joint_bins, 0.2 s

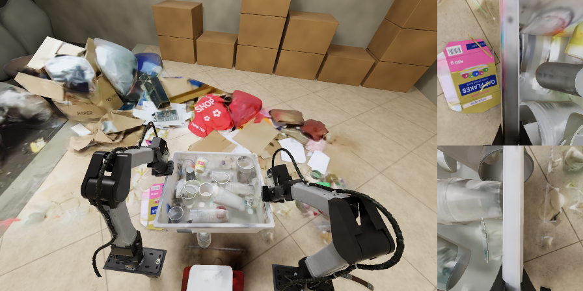R joints 18 92 46 -22 -8 15, 309 -189 328, 30 23 -92, 11 -97 -21, 11. L joints 1 106 63 -32 8 -10, 378 294 328, 27 -13 -95, 14 -97 17, 12. Camera -114 11 1104, 68 5 -73, 11 -99 3

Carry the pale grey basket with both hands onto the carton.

143 133 132 130 134 141 0 142 128 128 126 133 140 0
